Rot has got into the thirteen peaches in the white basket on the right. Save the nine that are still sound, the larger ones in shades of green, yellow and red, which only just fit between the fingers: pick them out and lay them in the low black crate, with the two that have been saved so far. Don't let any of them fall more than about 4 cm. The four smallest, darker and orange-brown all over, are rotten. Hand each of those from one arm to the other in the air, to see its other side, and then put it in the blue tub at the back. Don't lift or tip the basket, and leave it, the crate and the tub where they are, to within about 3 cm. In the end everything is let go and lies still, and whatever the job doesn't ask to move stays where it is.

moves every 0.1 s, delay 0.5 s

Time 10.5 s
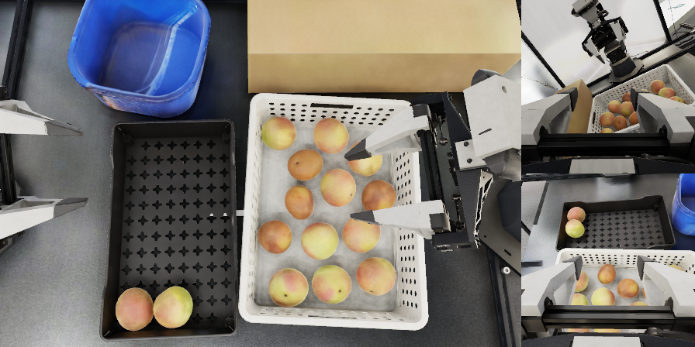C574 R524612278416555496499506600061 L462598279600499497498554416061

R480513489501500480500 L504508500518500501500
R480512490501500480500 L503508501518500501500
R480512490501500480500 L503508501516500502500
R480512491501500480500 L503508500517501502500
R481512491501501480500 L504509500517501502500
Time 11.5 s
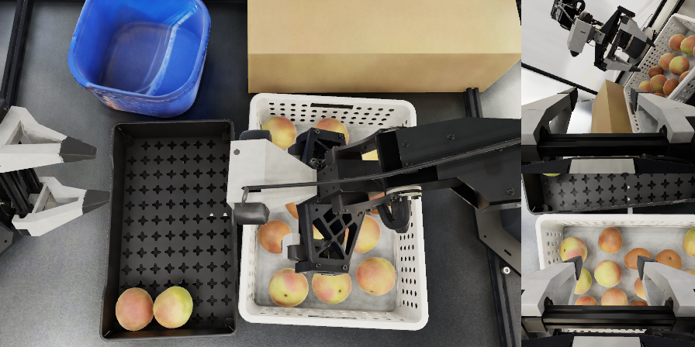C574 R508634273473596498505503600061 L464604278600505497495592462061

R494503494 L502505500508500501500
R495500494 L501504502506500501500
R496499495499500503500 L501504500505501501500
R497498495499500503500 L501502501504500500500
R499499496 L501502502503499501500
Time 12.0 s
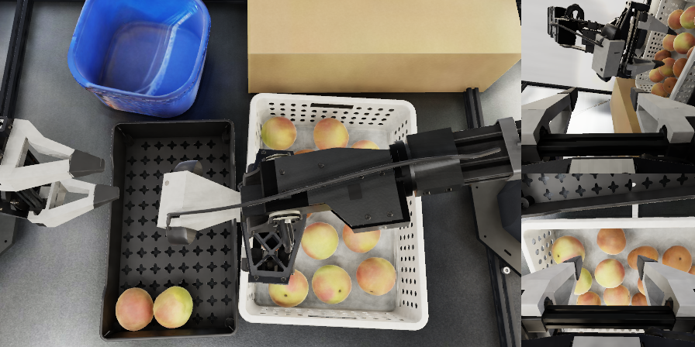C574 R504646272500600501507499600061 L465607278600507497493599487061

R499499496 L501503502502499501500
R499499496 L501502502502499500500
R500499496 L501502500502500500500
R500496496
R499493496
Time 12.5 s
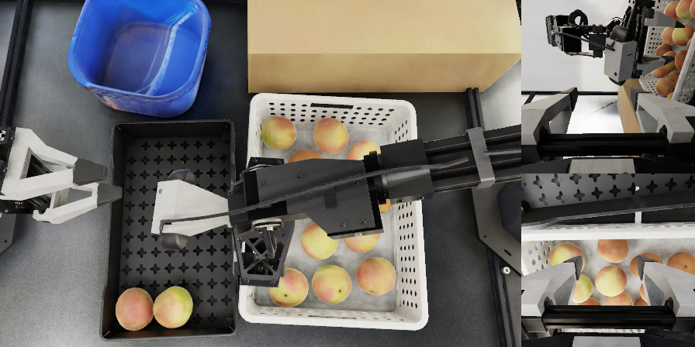C574 R503650272501600500507499600061 L466608278600508497492600497061

R500492497
R499491496
R500490496
R500490496
R499491496
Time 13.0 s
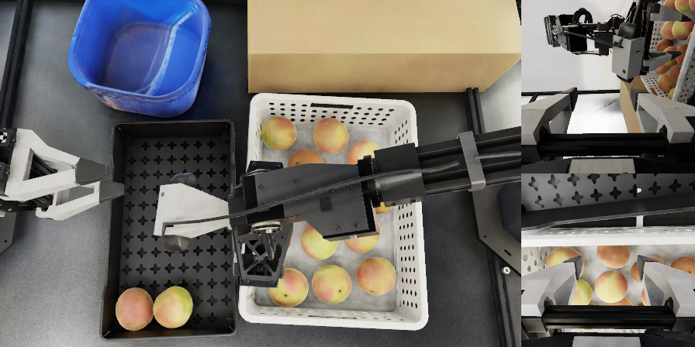C574 R503653272501600500507499600061 L466608279600508497492600500061

R499491497
R499492499
R499493500
R500497500
hold
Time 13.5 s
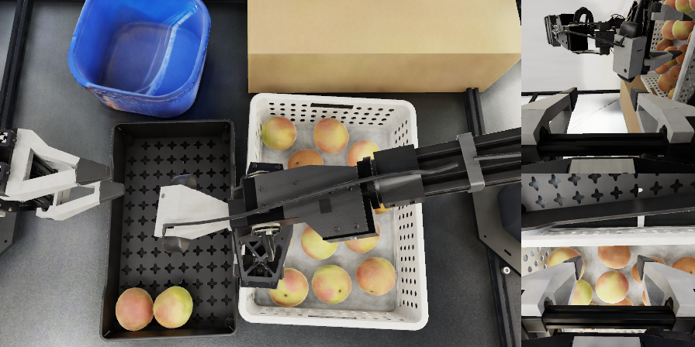C574 R503653271501600500507500600061 L466608279600508497492600500061

hold
hold
hold
R505489502
R509479504
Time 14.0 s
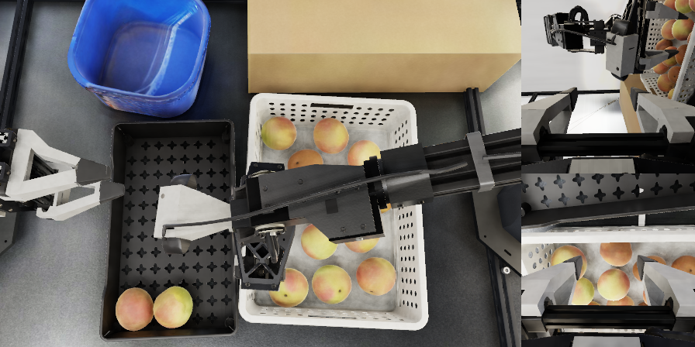C574 R503651271499600500507500600061 L466608279600508497492600500061

R514488506
R515503506500501500500
R514512506
R507514505
R503514504
R501512504
R500512504
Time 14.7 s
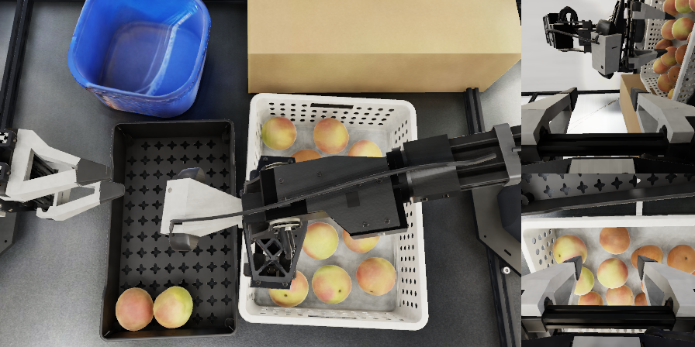C574 R507647271499600500507500600061 L466609279600508497492600500061

R500513504
R500515504
R501516505
R501515504
R501512504
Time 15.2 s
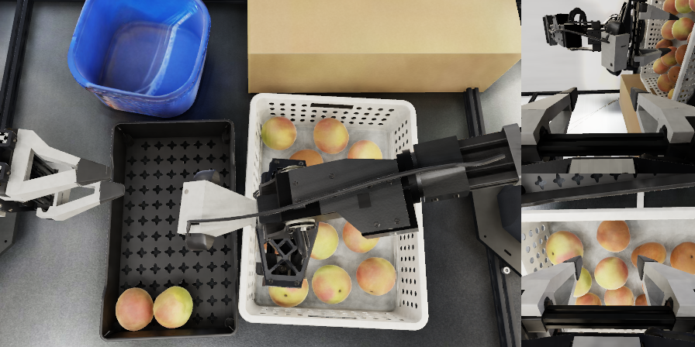C574 R509651271498600500507500600061 L466609279600508497492600500061

R501511503
R502511503
R501510503
R501507503
R501505502
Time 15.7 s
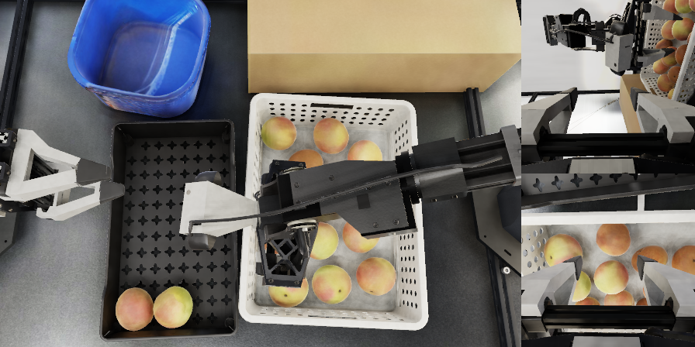C574 R509652271497600500507501600061 L466609279600508497492600499061

R501503501
hold
hold
hold
hold
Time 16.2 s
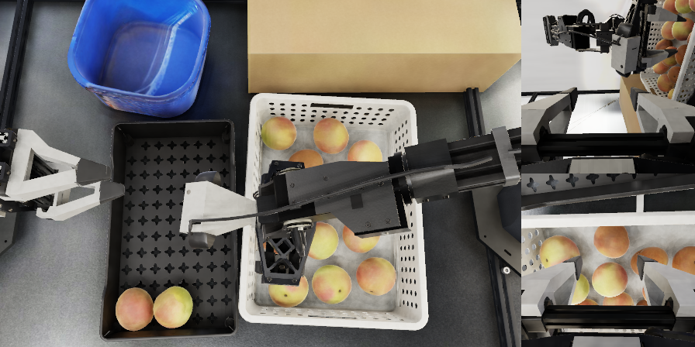C574 R509655272498600500508500600061 L466609279600508497492600499061

hold
R500509500
R500519501
R500525502
R499527501
R500524502
R500520501
R500513501500500501494
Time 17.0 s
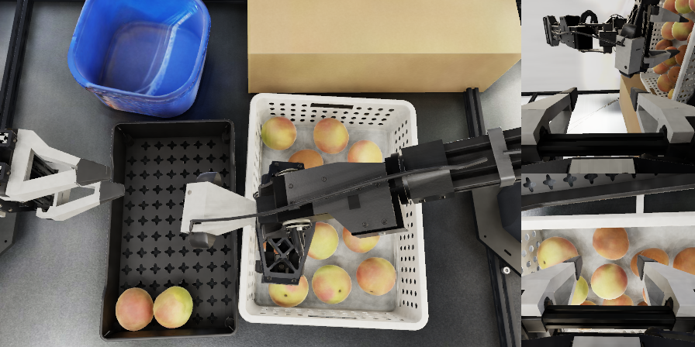C574 R509658272499600500508500600061 L466609279600508497492600499061

R500510501500501501494
R499505501501500501488
R500502501500500500488
R500500501500500500488
R500500500500500500488
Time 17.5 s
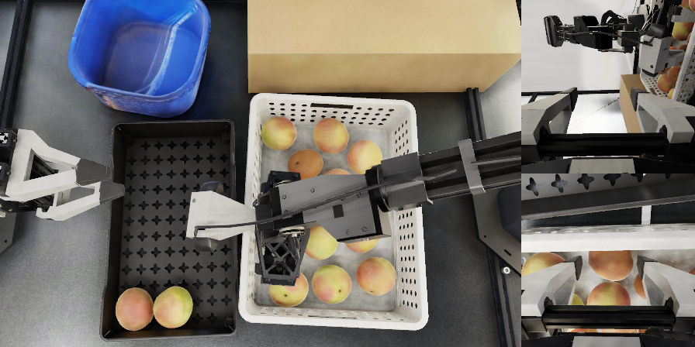C574 R509668272499600500508500600060 L466609279600508497492600499061

R500499501500500500488
R500500501500500500488
R498490501500501500488
R497479500500500500488
R496466500500500500494
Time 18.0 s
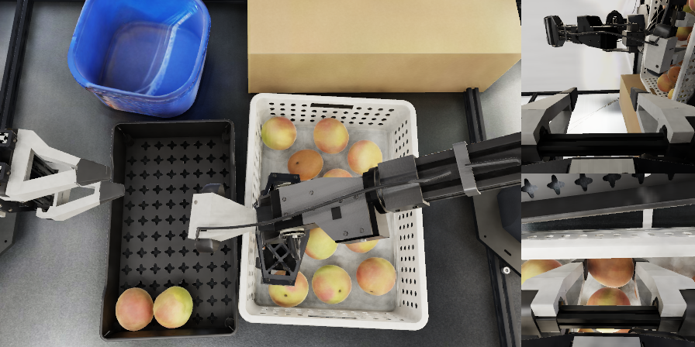C574 R509669272498600500508500600044 L466609279600508497492600499061

R492453499500500503494
R491455500500500504494
R491460500499499509504
R491462500499498515500
R492462501498497521500
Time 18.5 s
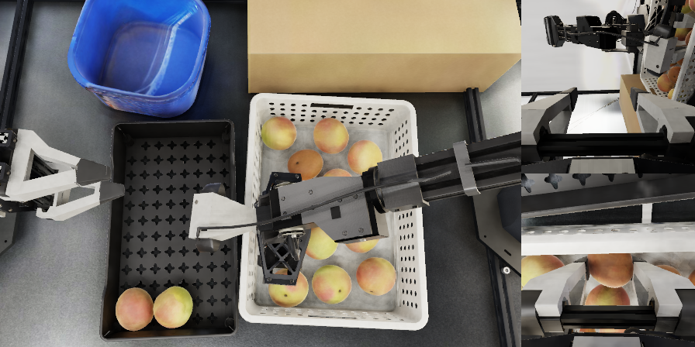C574 R511667273502600500508499600041 L466609279600508497492600499061

R494465502498496523500
R494467505499496524500 L510507501501500502500
R493467505500496524500 L521514501501500504500
R494471505500497522500 L531519502500499506500
R494473505500497520500 L536516503500499505500
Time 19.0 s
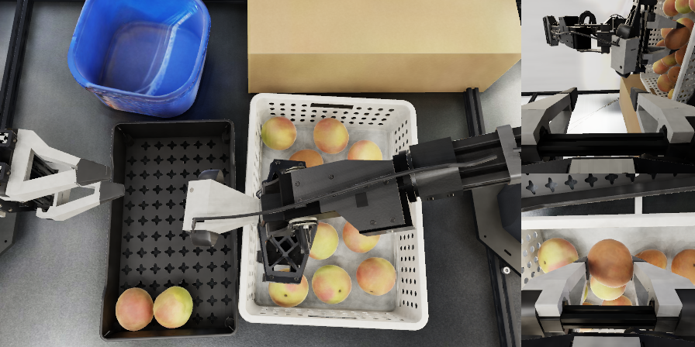C574 R508652273489599499506501600041 L466609279600508497492600499061

R494476505500498518500 L535515503500499504500
R494478507500499517500 L536512503501499504500
R494480506501499516500 L535508503500499503500
R495481506501499514500 L532505502500499502500
R495483504501499512500 L527502502500499502500
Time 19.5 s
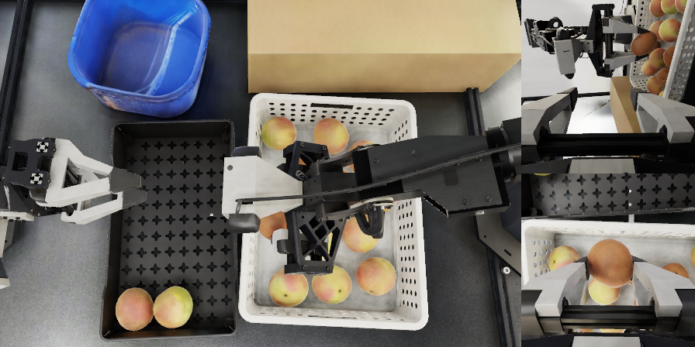C574 R507641275459591497500503600041 L474617278599517497483599500061

R496488503501499508500 L518498502
R496489503501499508500 L515497503
R495487504501499509500 L515496503
R496487504501500509500 L514496502
R496488503501500508500 L513494502501500498500
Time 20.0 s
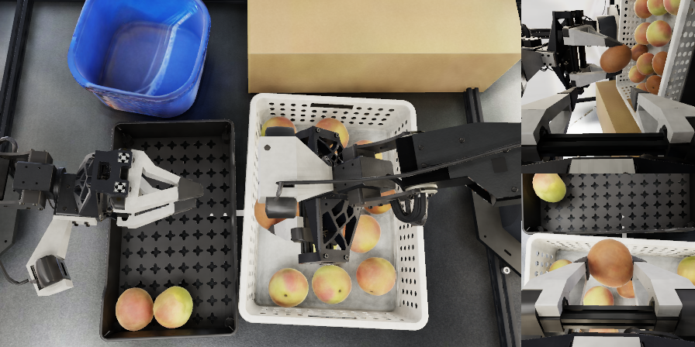C574 R505635277442581498499502600041 L487624278597525498475597499061

R497490503500500507500 L512493502
R496489503500500507500 L511493502
R496490503500500507500 L511494502500499499500
R496489502501499506500 L511493503
R497490501501499505500 L508493503
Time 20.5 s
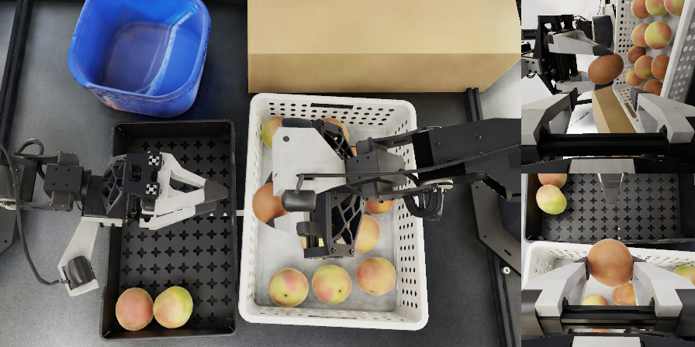C574 R504632278434575498497500600041 L492626278596527497473596500061

R498493501500500503500 L505491502
R498494501 L503492502
R498494501 L503491502
R498495500 L503491503
R498495501 L503491503
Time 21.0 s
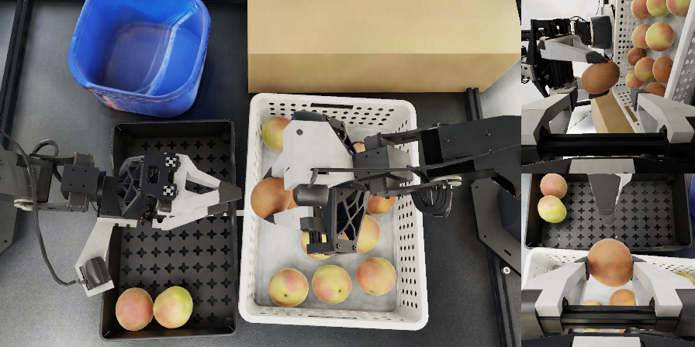C574 R504630279430571498497499600041 L496627278596528498472596499061

R499496500 L502492501
R498497501 L502493501
R499498499 L500495501
L500496501
L500497502
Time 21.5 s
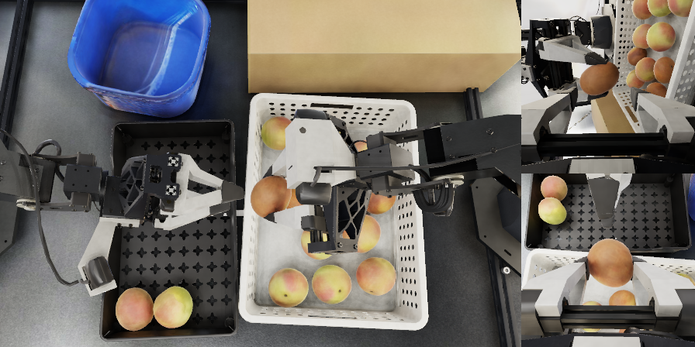C574 R504629279429570498497500600041 L496627278596527498473596499061

R499498500
R499498500
hold
hold
hold
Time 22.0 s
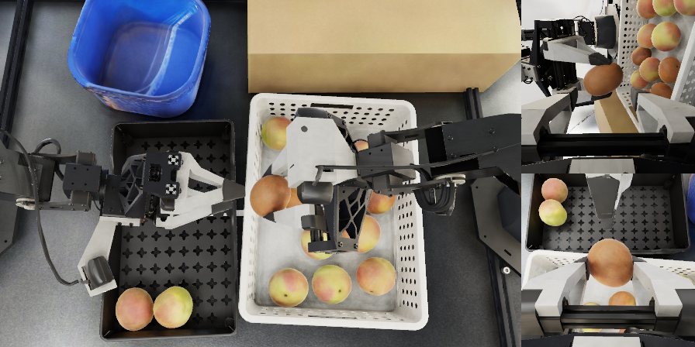C574 R504629279429570498497499600041 L497625278596526498474597500061

hold
L509503500
L519505501
L524508501
L523509500
L520507500
L517507500
L512506500
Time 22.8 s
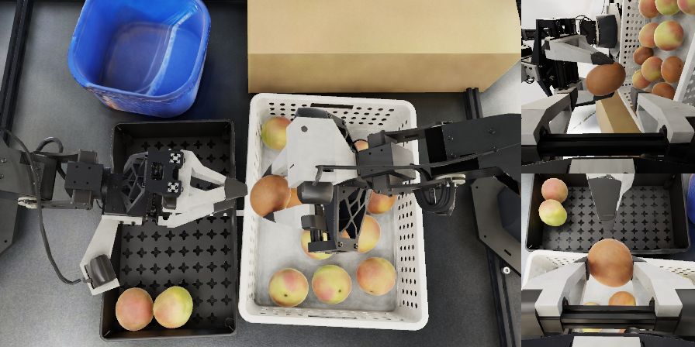C574 R504629279429570498497499600041 L499625279597526498474597500061

L509505499
L505503500500500500494
L502502500500500500494
L501502500500500500488
L501502500500500500488
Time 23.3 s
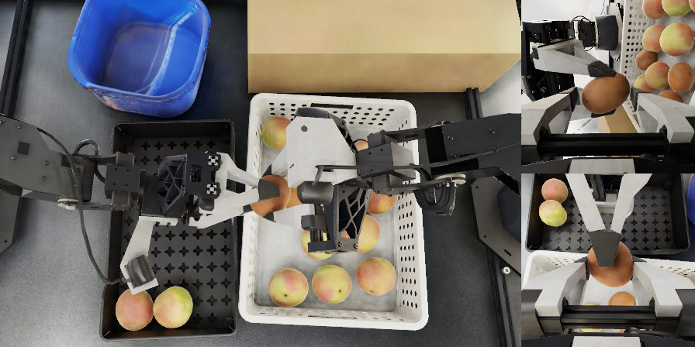C574 R503629279428570498497499600041 L507627279597526498474597500061

L501502500500500500488
L501502500500500500488
L501502499500500500488
L501502500500500500488
L500501500500500500488
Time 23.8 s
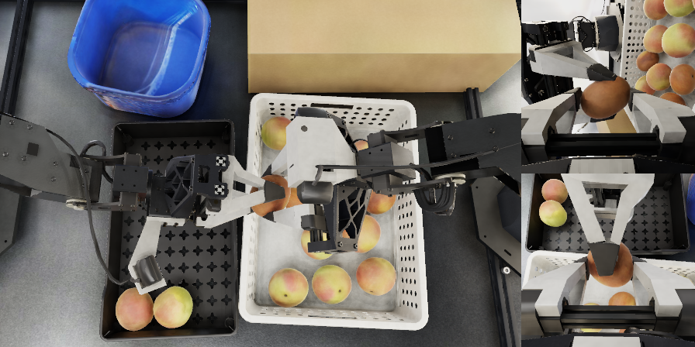C574 R503628279428570498497499600041 L508628279597526498474597500046

L500501500500500501494
L500501500500500501494
R499500500500500500521 L500501500500500501494
R500500500500500500521 L500501500500500500504
R500501500500500500514
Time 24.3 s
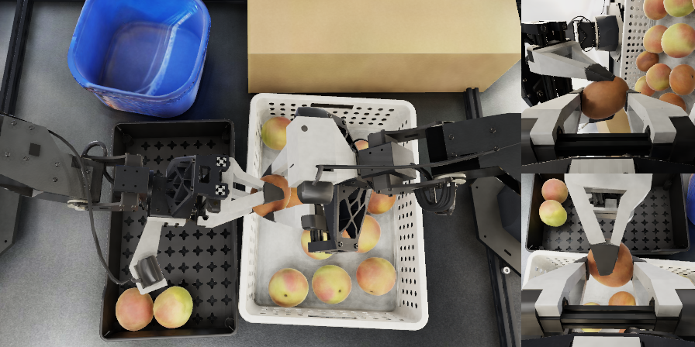C574 R503628279429570498497499600041 L509628279597525498475597500041

hold
R502502500
R502502499
R501502500
R514503501 L485498502501499501500
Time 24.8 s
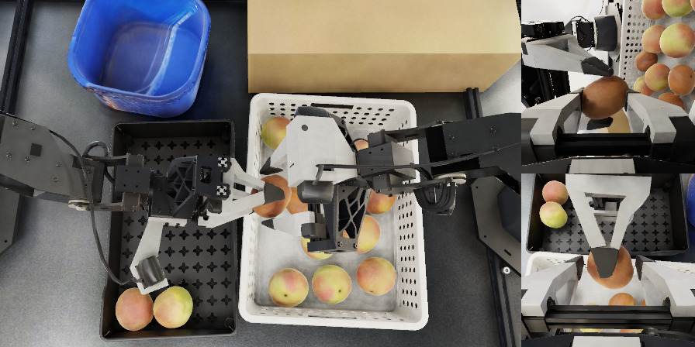C574 R503628279428569498497499600060 L509628279597526498474597500041

R527504503 L471499506
R527506503502499498500 L463500515505498507500
R520509505504498496500 L463502524508497511500
R514510505504497496500 L469503525508497512500
R511510505506494493500 L473506527508496513500
R510510505508492491500 L475507531508495514500
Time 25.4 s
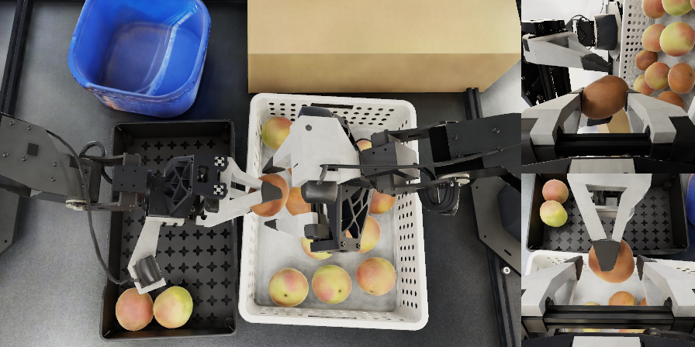C574 R507628279428569498497499600060 L505628279597526499474597501041

R508509504507493491500 L479508529507495513500
R505508503507492492500 L478508532506495514500
R503508504508491491500 L478507533506495514500
R503508504507492491500 L481505532505495513500
R502508504507491491500 L482501532505496513500
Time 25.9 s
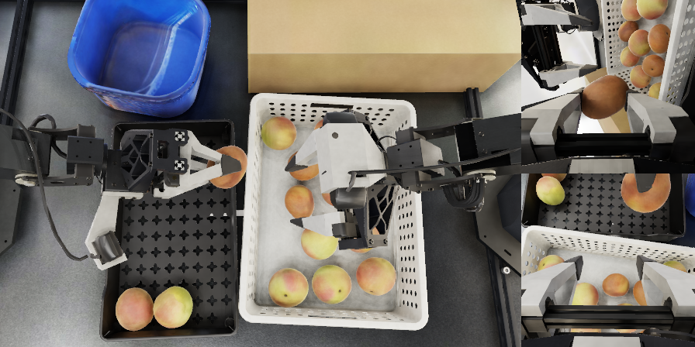C574 R513631281433574499489492599060 L493627291591541508459590511041

R503510504507490491500 L482502534506496514500
R502509504507491491500 L483501533505496513500
R502509504506492491500 L482501534504496514500
R503510504506491491500 L481501534503497515500
R503509503506490491500 L481501534503496514500
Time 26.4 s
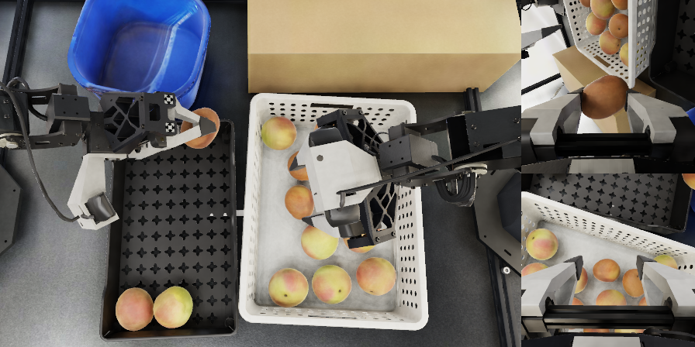C574 R515633282443582499474483595060 L484631305580557519440579515041

R502509504505489491500 L480503535502495515500
R502509504505489490500 L480505535502496516500
R502508504504491491500 L483505531502496515500
R502508503504491491500 L482504532501496515500
R502509503504489490500 L481504534501496516500
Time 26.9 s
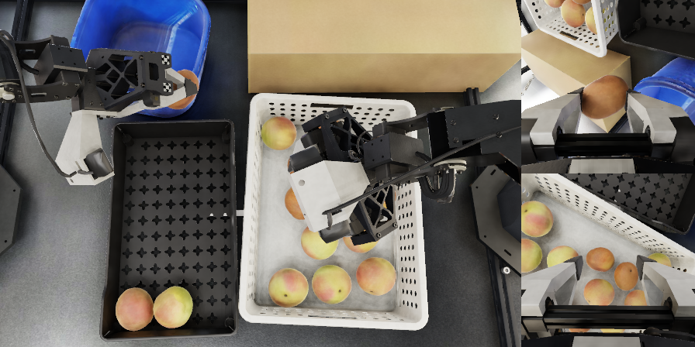C574 R516637283455589500455477586060 L475632321563572528423562515041

R502509503504490491500 L481504532500496515500
R503509502503489491500 L481505532499497516500
R502509502503488491500 L480508533498498517500
R502509503503489491500 L482508531498498516500
R502508503502490491500 L484516530497499516500
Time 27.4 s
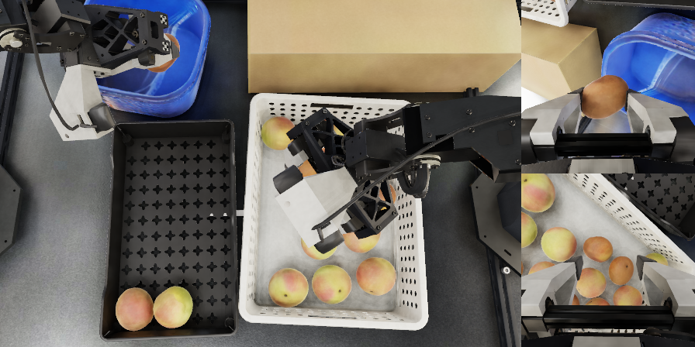C574 R517640284466594500439478576060 L468633334546582533412545511041

R503509502502488490500 L488524527496501516500
R503509502502489491500 L489526524496502515500
R503508502501489491500 L493529519497503513500
R503509502501488490500 L497535515496505513500
R503509502501490491500 L499532510496505511500
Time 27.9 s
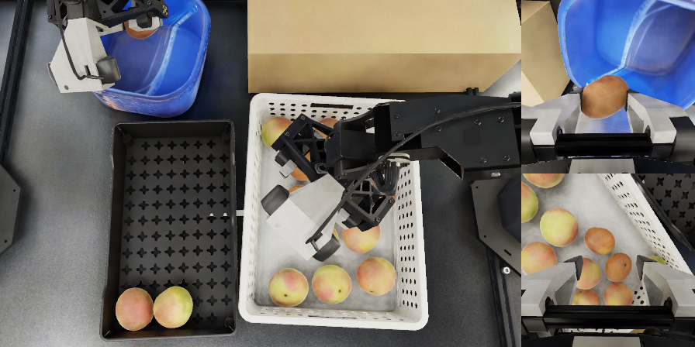C574 R518643284478597500424483563060 L461636348525591533403525506041

R502508501500491492500 L499531509498503507500
R502507501500492493500 L499529509499501503500
R502506501500493494500 L500526509
R502506501500495495500 L498523507
R502505502500496496500 L498518504
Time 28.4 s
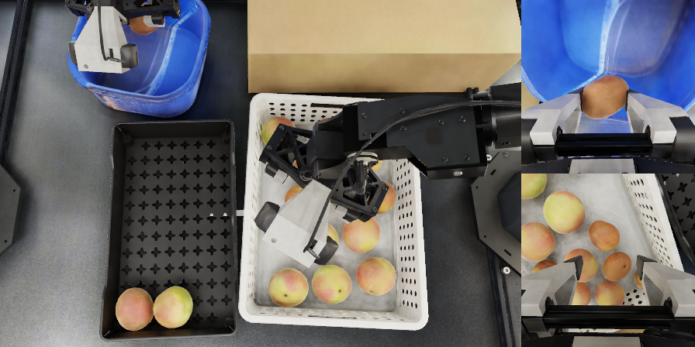C574 R519647285491600500412492547060 L459650356509596527401507509041

R502508502500498498500 L496516502500499502500
R502510501 L496514501
R503511501 L496511500
R504512501 L496511499
R506513501500500497500 L496510499
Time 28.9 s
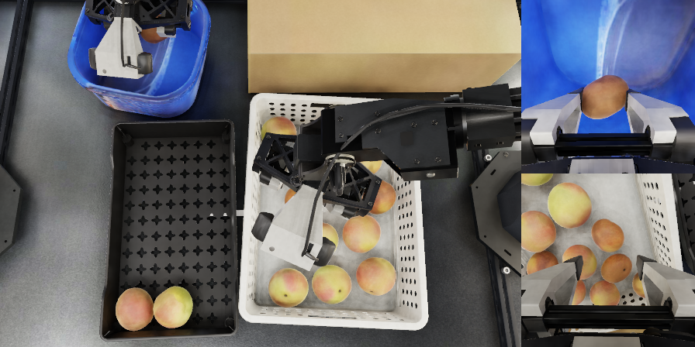C574 R519649285497600499408498538060 L460661360508596526401506510041

R507514501500500497500 L495510499
R508514501500500497500 L494510499
R506510501 L494507499499500502520
R506507501 L494505498499500502520
R506505501 L495503498499500502513
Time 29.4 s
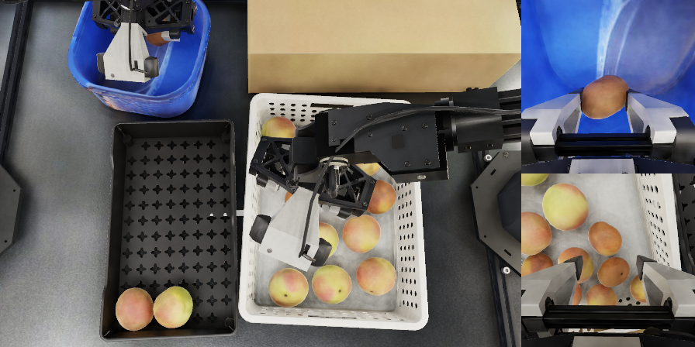C574 R517652285497600500407497537060 L461665361508596527401506509041

R507505501 L494502497
R507505501 L494502497
R505503500 L495502498
R503502501 L495503497
L497502498
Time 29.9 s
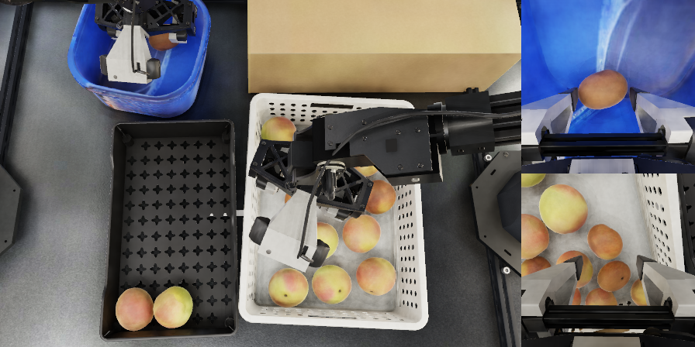C574 R518654285497600500407497537060 L461666362508596527401506509060

L498502498
L499501499
hold
hold
hold
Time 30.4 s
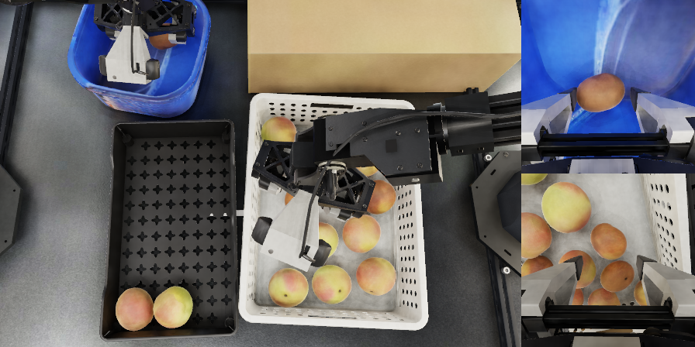C574 R519655285499600499407499538060 L460667362507596527400504509060

hold
R500509499 L499492498
R501519499 L499485495
R500526500 L499472493500501500500
R499527499 L500463491
R500524499 L501457489501503499500
R500520499 L504453488502504498500
R499512499 L507464491502503497500
